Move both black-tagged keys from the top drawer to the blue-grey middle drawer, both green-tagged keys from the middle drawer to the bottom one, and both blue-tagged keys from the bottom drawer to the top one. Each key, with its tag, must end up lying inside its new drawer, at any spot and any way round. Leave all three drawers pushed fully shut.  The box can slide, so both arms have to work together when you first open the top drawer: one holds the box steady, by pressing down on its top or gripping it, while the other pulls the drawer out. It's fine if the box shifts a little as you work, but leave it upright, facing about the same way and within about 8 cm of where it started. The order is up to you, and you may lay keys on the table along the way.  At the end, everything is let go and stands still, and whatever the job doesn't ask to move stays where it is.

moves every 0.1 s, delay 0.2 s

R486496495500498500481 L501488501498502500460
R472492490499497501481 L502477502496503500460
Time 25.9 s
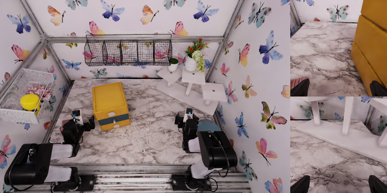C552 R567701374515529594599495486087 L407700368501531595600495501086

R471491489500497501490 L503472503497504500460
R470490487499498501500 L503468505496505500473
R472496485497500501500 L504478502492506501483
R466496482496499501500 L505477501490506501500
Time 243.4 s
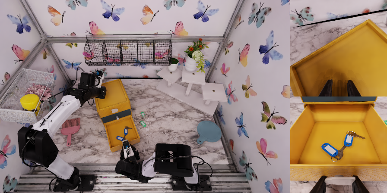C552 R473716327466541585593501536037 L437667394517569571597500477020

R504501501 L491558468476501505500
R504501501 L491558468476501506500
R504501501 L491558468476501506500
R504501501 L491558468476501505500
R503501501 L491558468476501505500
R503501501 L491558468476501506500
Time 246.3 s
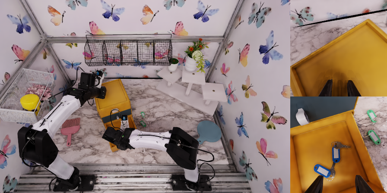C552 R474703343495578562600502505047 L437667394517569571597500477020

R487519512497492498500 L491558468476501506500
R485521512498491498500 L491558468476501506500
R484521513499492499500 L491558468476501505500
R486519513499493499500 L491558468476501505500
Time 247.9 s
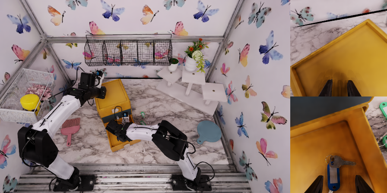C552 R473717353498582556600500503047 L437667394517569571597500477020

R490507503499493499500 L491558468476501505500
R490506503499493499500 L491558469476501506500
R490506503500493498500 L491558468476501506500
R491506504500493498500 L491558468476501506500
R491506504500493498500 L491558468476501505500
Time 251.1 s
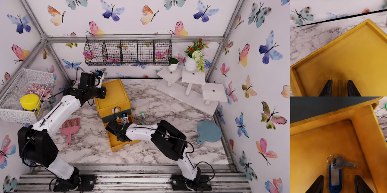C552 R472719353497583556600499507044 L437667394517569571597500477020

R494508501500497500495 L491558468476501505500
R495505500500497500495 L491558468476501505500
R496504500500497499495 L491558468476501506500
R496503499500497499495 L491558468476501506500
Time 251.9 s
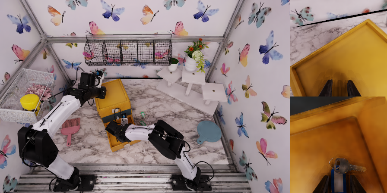C552 R471722354496583556600500507030 L437667394517569571597500477020

R497503500500497499495 L491558468476501505500
R497503500500497499495 L491558468476501505500
R497503500500497499495 L491558468476501505500
R498503499500498499495 L491558468476501506500
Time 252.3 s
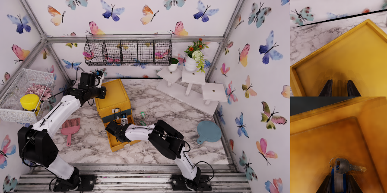C552 R470722354496583556600500507023 L437667394517569571597500477020

R499503499499499500495 L491558468476501506500
R499503499499499500495 L491558468476501505500
R500488491499499500495 L491558468476501505500
R501472482499499500508 L491558468476501505500
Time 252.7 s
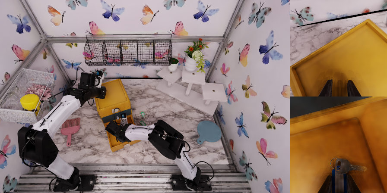C552 R470722354495582556600500509021 L437667394517569571597500477020

R505453473 L491558468476501506500
R505434465 L491558468476501506500
R516435474501495502500 L491558468476501506500
R529446486502492502500 L491558468476501505500
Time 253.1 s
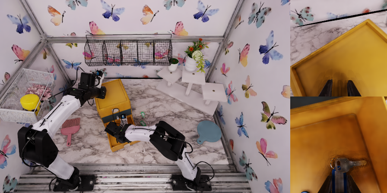C552 R471717350496584555599498511021 L437667394517569571597500477020

R540463494501489500500 L491558468476501505500
R545482500500486498500 L491558468476501505500
R541489506500483499500 L491558468476501506500
R539491509500481501500 L491558468476501506500
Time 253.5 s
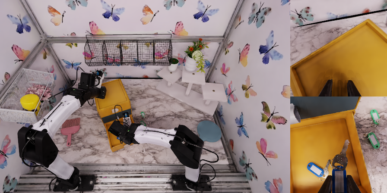C552 R477703344490583556599500517021 L437667394517569571597500477020

R521489507501484503500 L491558468476501506500
R517487508502483504500 L491558468476501505500
R519489508503481505500 L491558468476501505500
R529492508502479504500 L491558468476501505500
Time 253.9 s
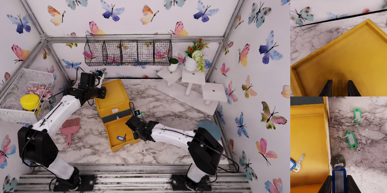C552 R494703347486585551595497530021 L437667394517569571597500477020

R521489507503484504500 L491558468476501506500
R510499506503483504500 L491558468476501506500
R506512503503482504500 L491558468476501505500
R512523503502483504500 L491558468476501505500
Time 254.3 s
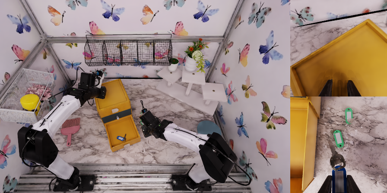C552 R505703350479585549591498542021 L437667394517569571597500477020

R507522505503487504500 L491558469476501506500
R494515506505489506500 L491558468476501506500
R485511506506490507500 L491558468476501505500
R487512505504493506500 L491558468476501505500
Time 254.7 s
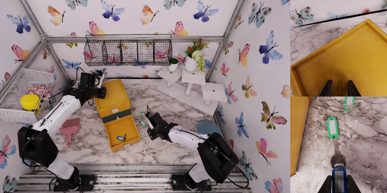C552 R512713350475586544586498552021 L437667394517569571597500477020

R489509505504495505500 L491558468476501505500
R491502505504496505500 L491558468476501506500
R492500505503497504500 L491558468476501506500
R493501504503498504500 L491558468476501506500
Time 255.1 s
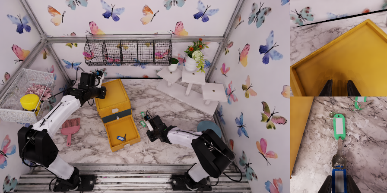C552 R510719350471585543582499557021 L437667394517569571597500477020

R494504503502498503500 L491558468476501505500
R496506502501498503500 L491558468476501505500
R496505502501498503500 L491558468476501506500
R496504502502498503500 L491558469476501506500
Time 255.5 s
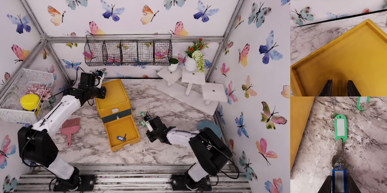C552 R509721350469584544581499558021 L437667394517569571597500477020

R496503501501498503500 L491558468476501505500
R497502499 L491558468476501505500
R498501498 L491558468476501506500
R499501498 L491558468476501506500
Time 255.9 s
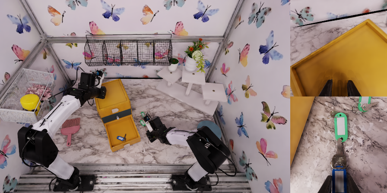C552 R509722351468583545581499559021 L437667394517569571597500477020

R498501498 L491558469476501506500
R498501498 L491558468476501506500
R498501498 L491558468476501506500
R499501498 L491558468476501505500
R499501498 L491558468476501505500
R499501498 L491558468476501506500
R499501498 L491558468476501506500
R499500498 L491558468476501506500
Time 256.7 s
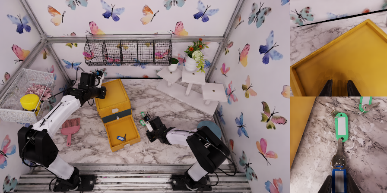C552 R508722351467583545580500560021 L437667394517569571597500477020

R499501498 L491558468476501505500
R499501498 L491558468476501505500
R499501498 L491558468476501506500
R499500498 L491558468476501506500
R499501498 L491558468476501505500
L491558468476501505500
L491558468476501506500
L491558468476501506500
L491558469476501506500
R500500499500500500525 L491558468476501505500
R500499499500500500525 L491558468476501505500
R500481499499499499514 L491558468476501506500
R500463500498498499500 L491558468476501506500
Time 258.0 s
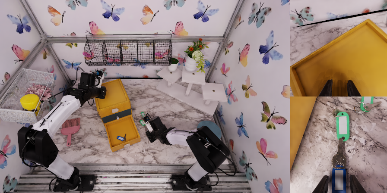C552 R508722351466583545580500560038 L437667394517569571597500477020

R493441500497494498500 L491558468476501505500
R486424502497492498500 L491558468476501505500
R477443494494489494500 L491558468476501506500
R472470483490487490500 L491558468476501505500
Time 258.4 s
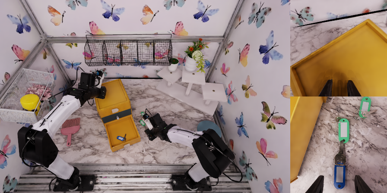C552 R508716351467584542579501561045 L437667394517569571597500477020

R468492473486486487500 L491558468476501505500
R466504473486486486500 L491558468476501506500
R465501478488487487500 L491558468476501506500
R463497481491487489500 L491558468476501505500
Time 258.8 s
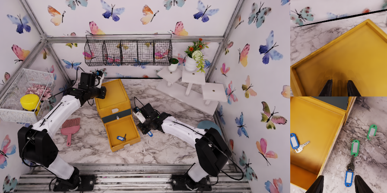C552 R495700351466588533570500571045 L437667394517569571597500477020

R475495486494491492500 L491558468476501505500
R476496485494490491500 L491558468476501506500
R473497485494490490500 L491558468476501506500
R462496485493487489500 L491558468476501506500
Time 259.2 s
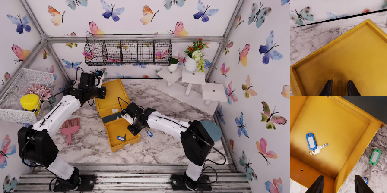C552 R483701347471593521561501579045 L437667394517569571597500477020

R473497485495490491500 L491558468476501505500
R478503485495491491500 L491558468476501505500
R480509485495491490500 L491558468476501506500
R470513487495489489500 L491558468476501506500
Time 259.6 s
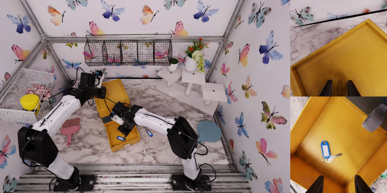C552 R471702345476596514552501585045 L437667394517569571597500477020

R478510488496491491500 L491558468476501505500
R490514489497494493500 L491558468476501505500
R500515493498497495500 L491558468476501506500
R499517497499498497500 L491558468476501506500
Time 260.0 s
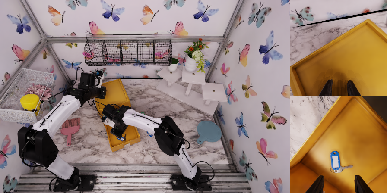C552 R462707343482598508544501590045 L437667394517569571597500477020

R497520497499498497500 L491558468476501505500
R497520497 L491558468476501505500
R497513497 L491558468476501506500
R497510497 L491558468476501506500
